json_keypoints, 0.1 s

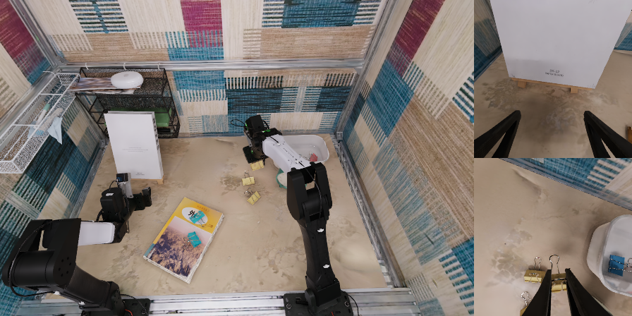R 524 -152 105, 45 7 -89, 33 -94 10, 19. L 391 314 81, 88 3 -47, 6 -100 4, 89. Camera -120 -75 884, 63 0 -77, -3 -100 -2
{"right": {"points": [469.7, -159.6, 211.4, 517.7, -133.4, 102.8, 530.4, -170.0, 106.6]}, "left": {"points": [285.1, 309.4, 137.1, 394.5, 259.4, 83.5, 387.8, 367.6, 78.8]}}

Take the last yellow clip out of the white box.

{"right": {"points": [415.2, -111.4, 213.5, 470.3, -83.1, 110.2, 478.7, -101.2, 111.7]}, "left": {"points": [285.2, 309.5, 137.3, 394.6, 259.5, 83.7, 387.9, 367.8, 79.0]}}
